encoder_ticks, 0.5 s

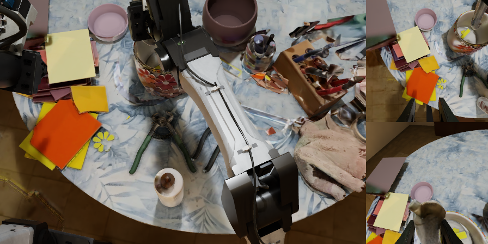R joints 35 125 119 -27 -4 12, 503 122 241, 64 54 -54, 52 -83 -20, 35. L joints 5 78 92 -75 4 5, 304 266 293, 50 -2 -87, -2 -100 1, 32. Camera 60 -55 870, 32 7 -94, 20 -98 0
2450,3475,3400,1746,2002,2180,35,2107,2933,3096,1195,2094,2106,32

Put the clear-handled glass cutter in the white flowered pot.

2446,3479,3244,1909,2006,2184,0,2107,2933,3096,1195,2094,2106,32
